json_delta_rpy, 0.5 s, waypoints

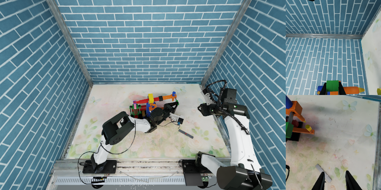R 275 -322 259, 60 14 -79, 23 -97 0, 30. L 331 -187 221, 62 -78 9, 3 -10 -99, 15. Camera -123 35 861, 64 0 -77, 0 -100 -1

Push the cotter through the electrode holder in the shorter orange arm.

{"right": {"position": {"x": 0.7, "y": 0.7, "z": -0.6}, "rotation": {"roll": 0.0, "pitch": 0.1, "yaw": -0.1}}, "left": {"position": {"x": 6.0, "y": 0.0, "z": -4.0}, "rotation": {"roll": 0.4, "pitch": 0.6, "yaw": -0.8}, "grip": 0.00}}
